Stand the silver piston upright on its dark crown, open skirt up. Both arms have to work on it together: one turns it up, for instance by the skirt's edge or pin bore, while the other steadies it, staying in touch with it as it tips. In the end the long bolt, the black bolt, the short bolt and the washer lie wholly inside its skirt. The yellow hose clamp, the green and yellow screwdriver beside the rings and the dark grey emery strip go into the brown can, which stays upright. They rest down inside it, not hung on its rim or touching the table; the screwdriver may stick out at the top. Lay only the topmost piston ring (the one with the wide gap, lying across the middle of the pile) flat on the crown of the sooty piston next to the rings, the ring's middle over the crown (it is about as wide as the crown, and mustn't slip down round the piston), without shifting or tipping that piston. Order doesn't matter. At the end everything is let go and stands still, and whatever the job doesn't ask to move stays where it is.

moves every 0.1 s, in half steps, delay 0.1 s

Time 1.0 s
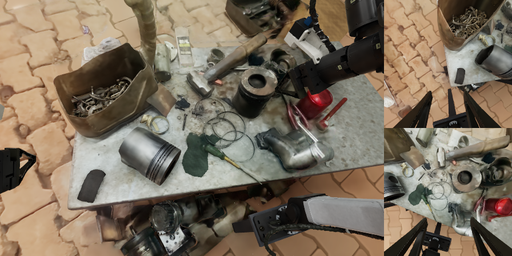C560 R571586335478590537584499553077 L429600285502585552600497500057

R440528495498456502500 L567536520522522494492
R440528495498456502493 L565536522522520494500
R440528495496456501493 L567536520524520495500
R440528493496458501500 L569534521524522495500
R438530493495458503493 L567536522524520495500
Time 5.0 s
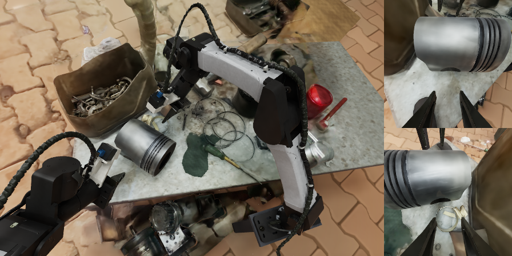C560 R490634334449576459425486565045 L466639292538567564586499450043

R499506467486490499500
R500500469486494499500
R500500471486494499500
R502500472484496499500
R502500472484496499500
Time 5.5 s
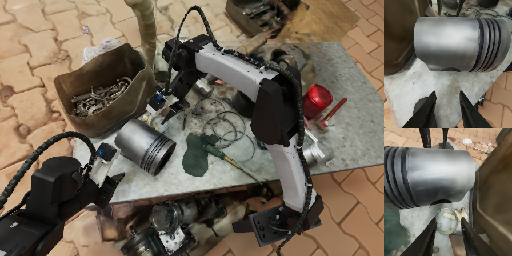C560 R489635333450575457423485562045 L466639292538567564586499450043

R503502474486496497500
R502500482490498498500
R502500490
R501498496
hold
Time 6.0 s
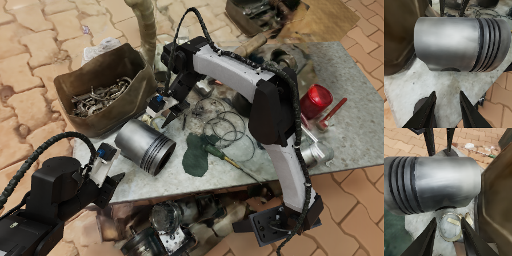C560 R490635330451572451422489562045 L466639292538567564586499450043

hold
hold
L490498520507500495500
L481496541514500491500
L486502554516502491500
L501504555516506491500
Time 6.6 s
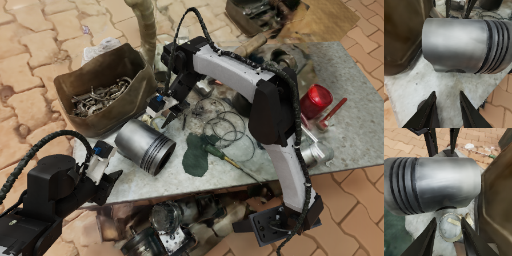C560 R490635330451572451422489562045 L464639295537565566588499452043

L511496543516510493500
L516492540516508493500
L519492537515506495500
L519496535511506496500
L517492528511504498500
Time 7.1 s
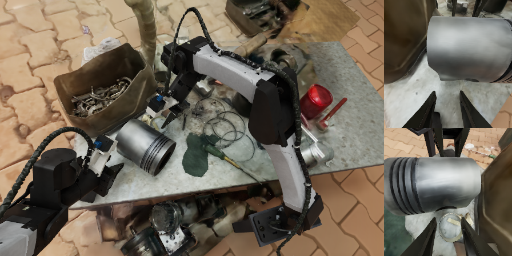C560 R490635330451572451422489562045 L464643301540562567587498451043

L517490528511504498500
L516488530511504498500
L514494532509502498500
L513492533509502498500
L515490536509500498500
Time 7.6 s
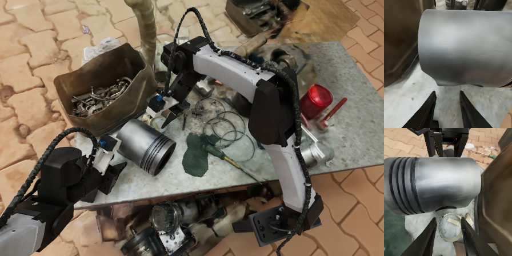C560 R489635330451572451422489562045 L465646302541562567586498449043

L513486533509500498500
L510484529509500498500
L507484524509500498500
L506484522507500497500
L504486519507500497500
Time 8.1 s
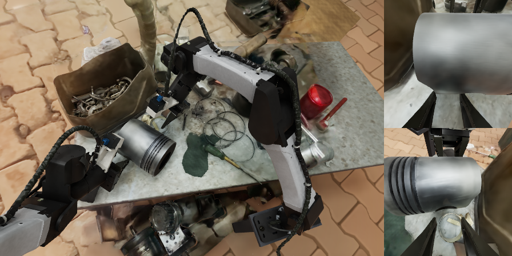C560 R489635330451572451422489562045 L466646304541561568586499449043

L505488517507500497500
L505490515
L504492509
L503494507
hold
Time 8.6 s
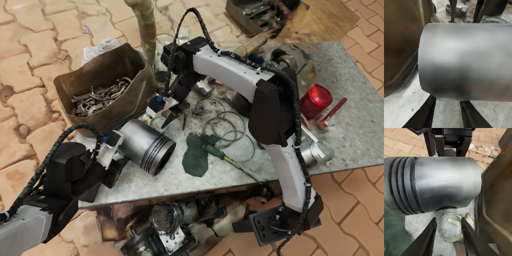C560 R490635330451572451422489562045 L467644307542559569586500449043

hold
hold
hold
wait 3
L500502498498500500460
L500502498498500500460
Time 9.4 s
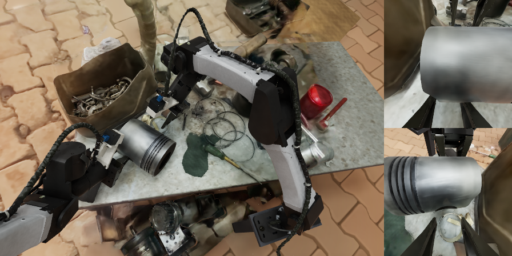C560 R490635330451572451422489562045 L467644307542558570586500449031

L500502498498500500480
L500502498498500500480
L500502498498500500480
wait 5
R504498501496502499500 L502502498498504500490
R505496503495506497500 L502502500498508500490
R510494502489510496500 L504502501498516500490
R512492501483512494500 L511502498500524500490
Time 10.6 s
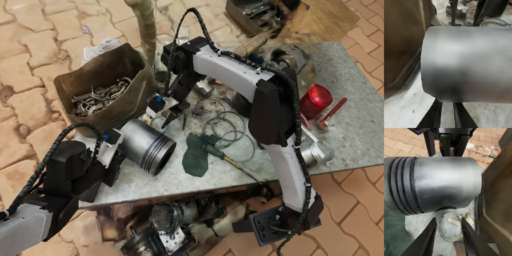C560 R490635330451572451422489562045 L467644307542559569586500449021

R516488501479514493500 L513502495500530500490
R516486501475516493500 L516502491500532500490
R511486498477514495500 L519502490500534498490
R507488497478512495500 L523502487500534498490
R501494494482510496500 L524502485500530498490
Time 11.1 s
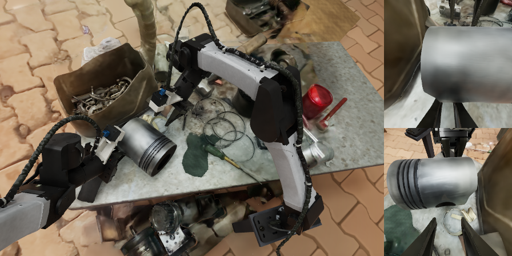C560 R493634331450571450427497568045 L467644309549559564580500440021

R499498496486506499500 L522502482500526498490
R497500495488504499500 L520502482500522498490
R497500497490504500500 L518502481500520498490
R497500497490504500500 L518502481500518498490
R497500497490504500500 L518502481500518498490
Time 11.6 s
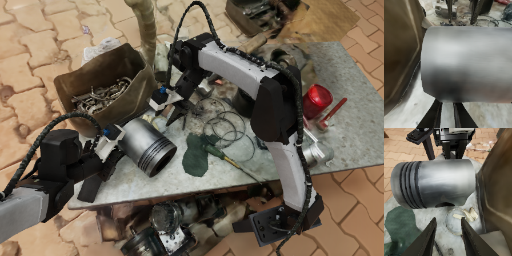C560 R493633331450570449428500570045 L467644310552559562577500436021

R497504497492502500500 L518502481500516498490
R498508500494502501500 L514502484500512498490
R500510498 L510502490500508498490
R500508498 L506502493
R500504498 L503502497
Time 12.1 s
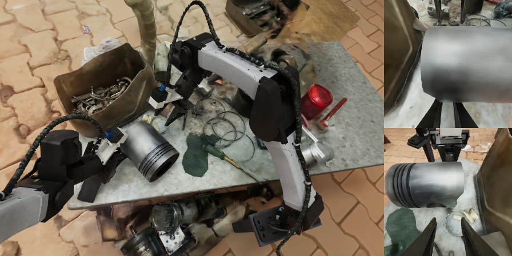C560 R493633331449568447429502571045 L469644308556559558572500430021

R500504498
R502504498
R502504498
R500504500
hold
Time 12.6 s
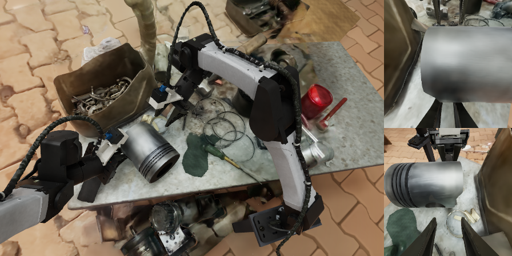C560 R493633330449567446430503571045 L469644308557558557571500429021

hold
hold
R491514494
R484526488
R484524488
R478516487
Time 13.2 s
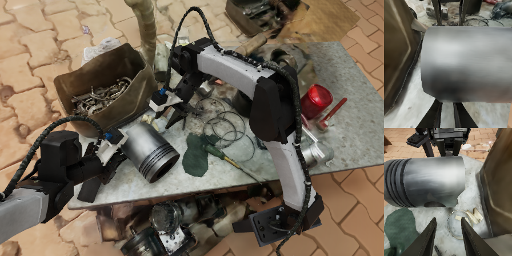C560 R493636330449567446430505571045 L469644308558558557571500429021

R474510486
R475510482
R480500490
R481496492
R483492494
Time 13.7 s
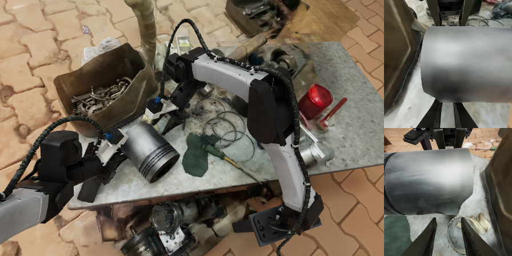C560 R491641327450568446430506571045 L469644308558558557571500429021

R482494490
R480494488
R481494486
R484490490
R487484495
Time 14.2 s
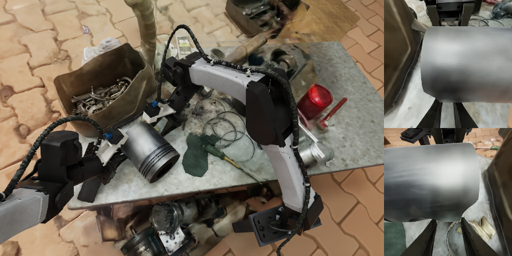C560 R489644326450568446430506572045 L469644308558558557571500429021

R488482498503500505500
R488482498505500505500
R488482498505500505500
R488482498505500505500
R490482498505498505500
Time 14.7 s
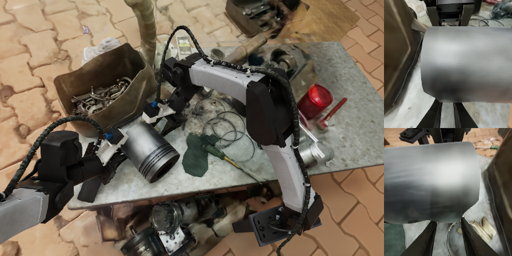C560 R489644326449568447431506572045 L469644308558558557571500429021

R493484496
R497488497
R500492500
R505494505
R507496506
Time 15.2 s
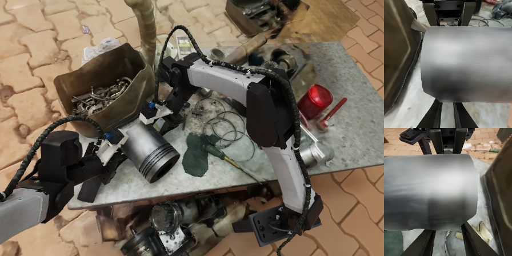C560 R487643324449568447430503571045 L470644308558558557571500429021

R505496505
R503496503
R504500501
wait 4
R502502500498500498460
R502502500498500498460
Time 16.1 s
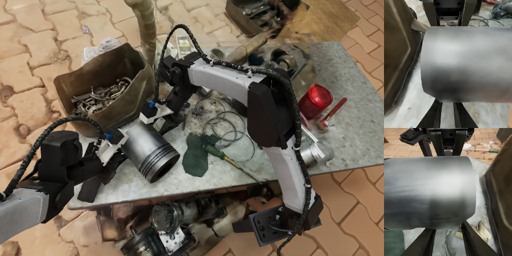C560 R487642324449568447430503571034 L470644308558558557571499429021

R500502502500500500478
R502502498498500498481
R502502498498500498481
R502500498498500498481
R502500498
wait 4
R500490498 L498488500
R500478500500500500490 L502478500
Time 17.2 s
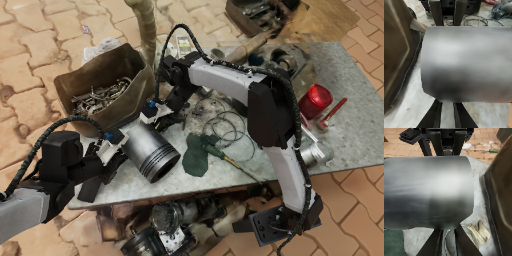C560 R487642325449568447430502571021 L470644308558558557571499429021

R500462500503500505490 L502462500503500505490
R498448500506500509490 L500444502509498508490
R498426502516498520490 L499422504519496516490
R499404506527496528490 L500404508532494523490
R504400509536496534490 L503400513540494531490
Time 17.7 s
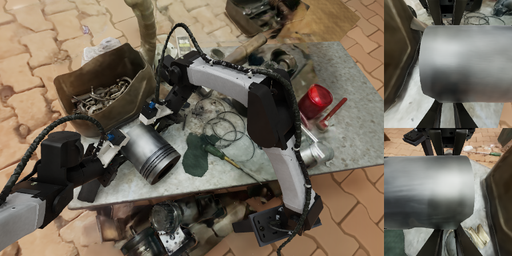C560 R486639323449567447427498568021 L470641305553562558572503431021

R504404511539496539490 L503406515544494534490
R502418511538494543490 L501420515545494538490
R496426511539494545490 L497426516547492541490
R492428510541492549490 L493430515548490543490
R490426510540490551490 L491428512550490545490
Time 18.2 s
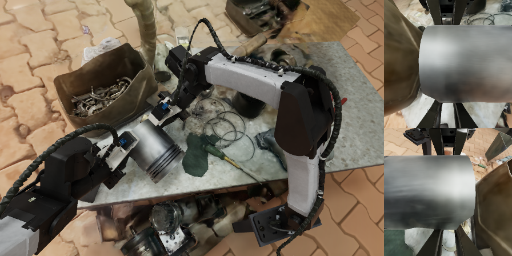C560 R489629322439566456427474563021 L473631304540560570572527436021

R490426510542490554490 L491426512551490548490
R492422510541490556490 L491424514551492550490
R494424509541490558490 L493424513552492552490
R494422509543490558490 L493424513552492552490
R492424507542488560490 L494426511554492554490
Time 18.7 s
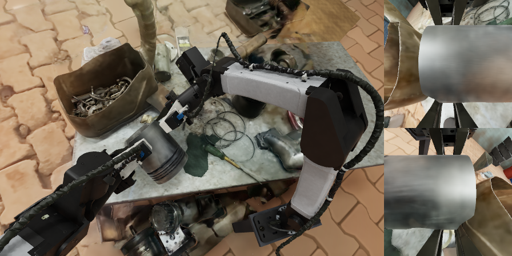C560 R490625321428559463432449552021 L475627302523554581566552447021

R492424507542488562490 L494426511553492556490
R494426507542486564490 L498426510551494558490
R499430506542486564490 L502428511551494560490
R501432504542486564490 L504430509549492559490
R502432502541484566490 L507432508549492559490
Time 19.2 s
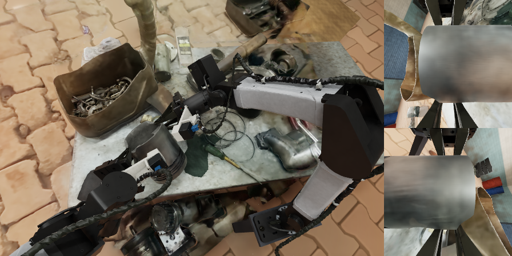C560 R491623320418547468443428540021 L476624301509544589555573459021

R502434502540484564490 L505432505547492559490
R502434500538484561490 L505432503545492557490
R502438498535486558490 L505436503542492554490
R505442497533486556490 L508440502538490551490
R505446495530486551490 L506442499535490546490
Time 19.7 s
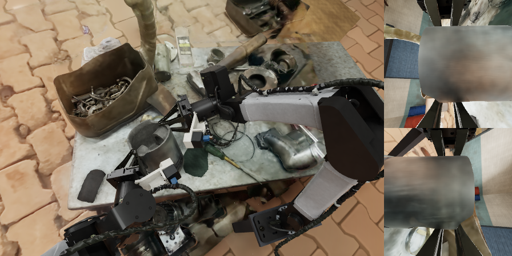C560 R494622320410531469461411524021 L479623300497528596534590474021

R504448493527486549490 L507444497532490544490
R500450492523486546490 L503446497530490541490
R502454490521486543490 L505450495526490540490
R504456491520486541490 L507452495525492536490
R506456489518486539490 L509452494523492536490
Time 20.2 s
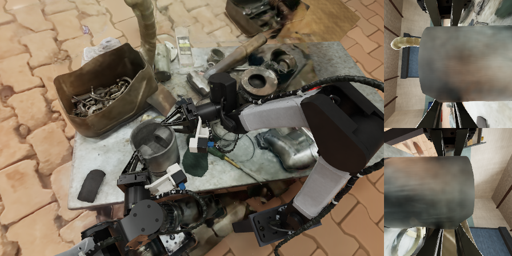C560 R495622320406515469481403511021 L481623300489514598515598488021

R507464487515488534490 L509460494520494531490
R509470486514490530490 L509466494519496526490
R509478488512492523490 L507474495516496520490
R509482488508492518490 L505480495513498515490
R507482487505494515490 L503480495510498510490
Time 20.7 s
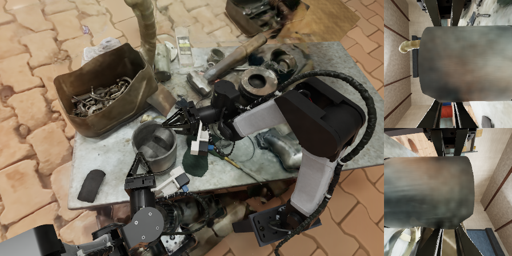C560 R496624320406506466492400504021 L482624299484506599503600494021

R507486487504494511490 L503484497507500508490
R507486487504496509490 L503484497505500507490
R506492489504496509490 L503490497503500507490
R506498489502496509490 L502496498503500507490
R506504489504498509490 L502502498
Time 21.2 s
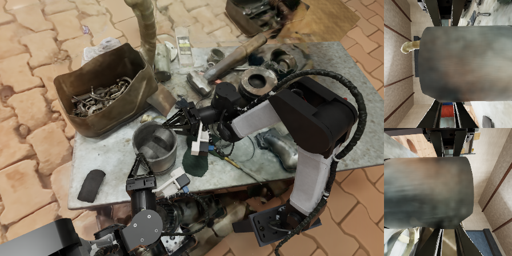C560 R496624319406503465495400504021 L483625299484504599501600496021

R504508489503498507490 L500506498501500504490
R504508491503498505490 L500506498
R504508491 L500504500
R504508491 L500504500
R504508491 L500504500
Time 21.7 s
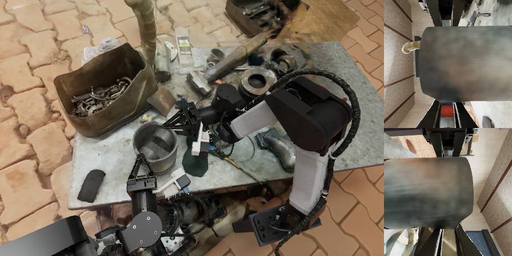C560 R496625319407502464497400503021 L483625299484503599501600497021

R504508491 L500504500
R504508491 L500504500
R504508493 L500504500
R504506493 L500504500
R505506495 L498504500
R503506495 L498504500
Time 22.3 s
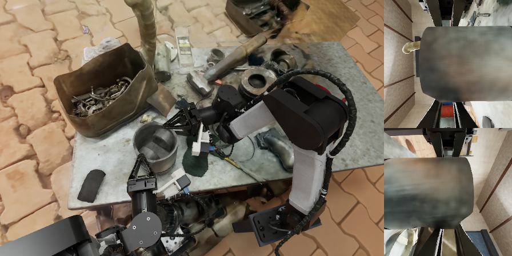C560 R496625319407501464498400503021 L483625299484503599501600497021

R503506495
R503506497
R503506497
R503506497
R503506497
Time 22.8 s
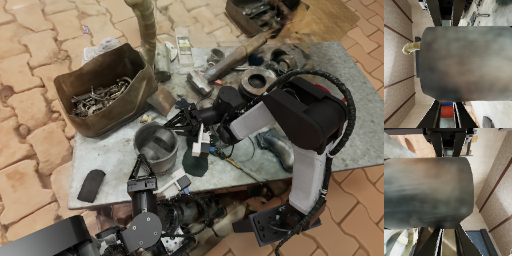C560 R497625319407501464499400502021 L483625298484503599500600497021

R502506498
R501506496
R501506496
R501506496
R500506498
R500506498500500500523 L500502500498500502522
R500506498500500500523 L500502500498500502522
R500504500500500500519 L500500500500500502519
R496488507 L500486502505498495500
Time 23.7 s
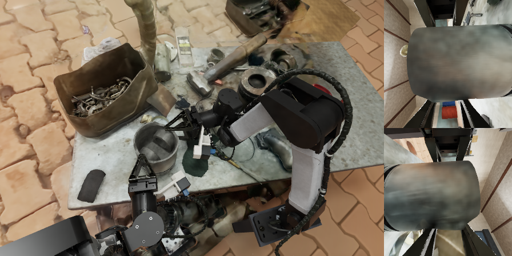C560 R497627318407501464497400504042 L483627298485506599497600494041

R496484507505502503500 L500482502506498493500
R496486507 L500482502506498493500
R521484517 L503482484505498495500
R546484526 L507482469505498495500
R567482533 L506484454505498497500
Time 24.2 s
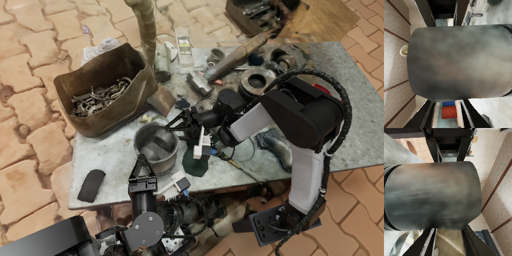C560 R498627318407501464497400504042 L484627297485505599497600494041

R579482531502500502500 L503482446505496497500
R560482515489504496500 L497480446503494495500
R539480500476510489500 L495480446503492495500
R523482497464514484500 L493484447494490491500
R516486499457518481500 L491494447486490491500
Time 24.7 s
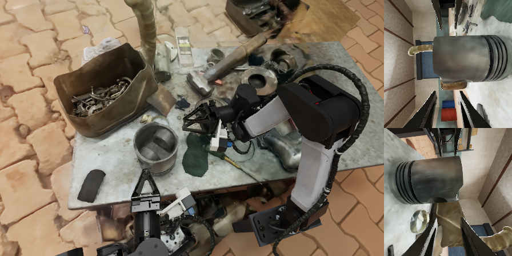C560 R511626324405502469495401510042 L487625287488504599499600496041

R516496510452524477495 L479496453478490489507
R518500512448528477495 L471510455473492492507
R517500514448530477500 L449520459466494497508
R517502514448530475500 L428512462461494492505
R517504514446530474500 L415504476458494485507
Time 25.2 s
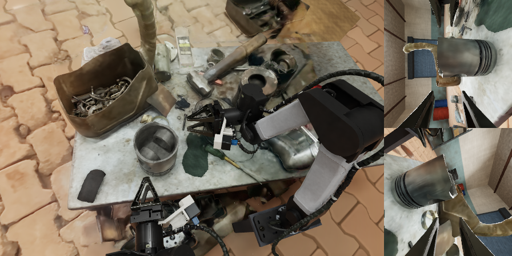C560 R513625324403506479487407533038 L489624282488513598508599488050

R519506514446530474500 L409504487456494485505
R520512512446530474495 L415512496460492487506
R520514510444530474495 L431522500463492492500
R522514511444528476500 L445528499462492494500
R523514509444530476500 L451522498465490491500
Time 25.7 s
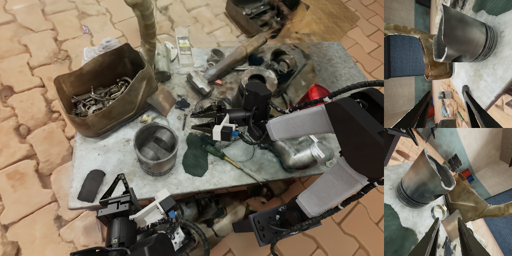C560 R516625327402517493482424563034 L475623281487537592524591467059

R523514509444530476500 L460512498468490487505
R523512507446532474500 L465502501471488484505
R525512507448534475495 L469496502474488480500
R524510511450536477495 L469498502474486480500
R524510511452538477495 L469498500471488482500
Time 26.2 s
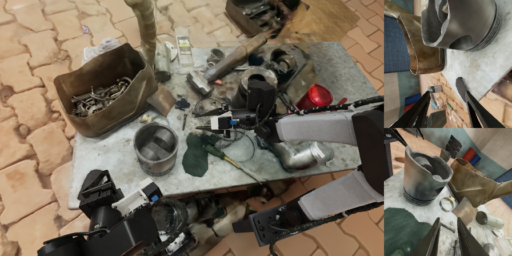C560 R519627328404529501485447583031 L467626282484553583535582454063

R524510513454540478500 L469498500471488482500
R523506515456540476500 L469498500472488480500
R523504515458542477500 L469498500474488480500
R523502517459542479500 L472500498474488480500
R521502515459542479500 L476498499474490480500
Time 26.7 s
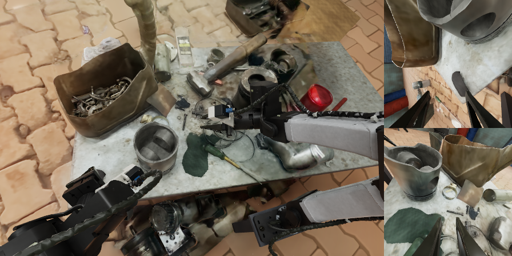C560 R524630330411545512499473596027 L460627284483568571551568447063

R520502512459540479500 L478498499474490480500
R518500512459540479500 L478498497476490481500
R520500510461540480500 L482502496475488482500
R521500508461540480500 L483506494475486484500
R521500507461540480500 L484506497475484484500
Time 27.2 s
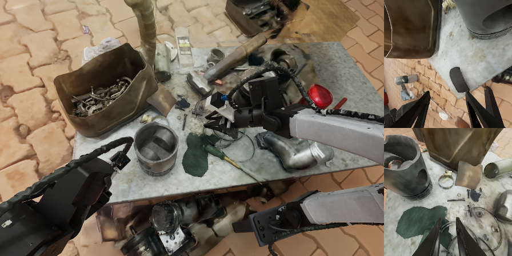C560 R528632332424562518522498598027 L453628285485581557567551445063

R521500508461542480500 L482506496477480483500
R521500508464544478500 L485508495477478483500
R523504507468546477500 L485508495477478483500
R525510507471548473500 L489512494477478483500
R525512507473550472500 L491514494479478481500
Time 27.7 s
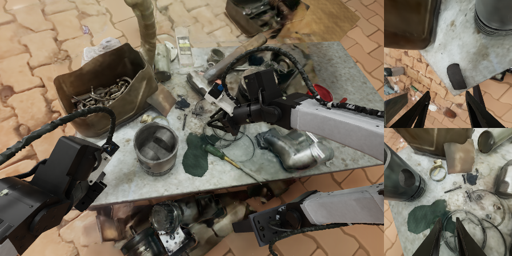C560 R532633333438576520545514588027 L449631286487589543579536450063

R526512512478550471500 L495516493479478481500
R526514512478552471500 L495516493479476481500
R526516512480552471500 L497514493477476481500
R526518512480552471500 L497514493479476483500
R520510510486540479500 L500508492484482488500
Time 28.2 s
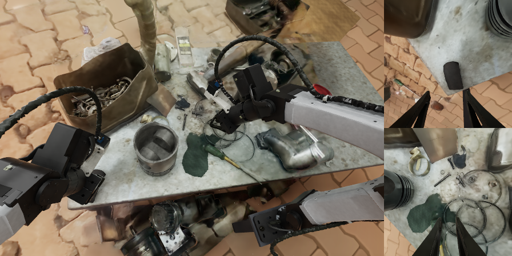C560 R536636334457587522568516572027 L447636286491595531588523458063

R519508508488536481500 L502506492484484488500
R517508508490536481500 L500506492484484488500
R512506509492534482500 L497506493484484488500
R510508508490536481500 L498508491484484488500
R511510506488538479500 L500508490484484488500
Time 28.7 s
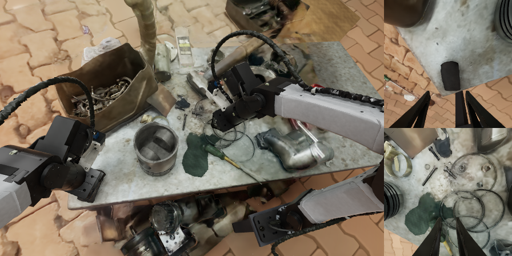C560 R539639334474595520584512553027 L447640286495598521594511467063

R511508506490534479500 L502506492484484488500
R509504504495526487500 L502500492490490492500
R510500502498516491500 L501496494493494496500
R507496504501510494500 L500492492494496499500
R503494507503506497500 L499492494
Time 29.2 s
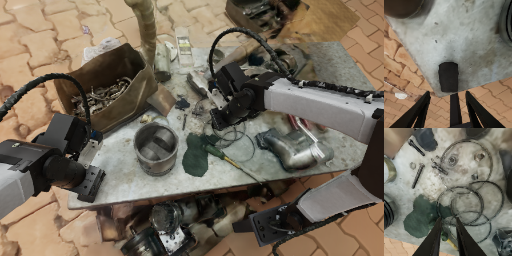C560 R540641334485598516591507540027 L447642286499599516596505474063

R498494508504504499500 L499492494
R498494508 L499492494
R496494507 L499494494
R497494505 L498498491
R497496505 L497500493
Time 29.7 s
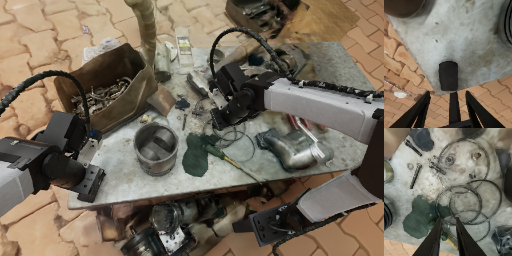C560 R541641334487598517592506538027 L447641286499599515597505475063

hold
hold
hold
hold
R500504502495510493500 L502506502497496495500
R502510500490522488500 L502512502493490492500
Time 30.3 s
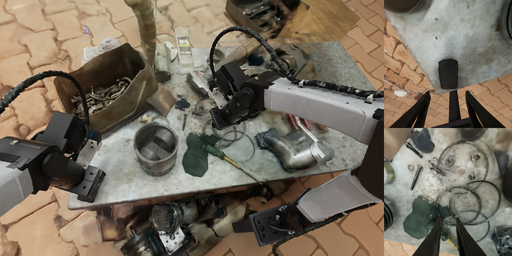C560 R540641335487598518592505538027 L447641285499599513597504475063

R502514498489524485500 L502512502491490492500
R510514492490518488500 L502508500495492495500
R517510487492510490500 L502502498497496495500
R515506489493506492500
R510504490495504495500
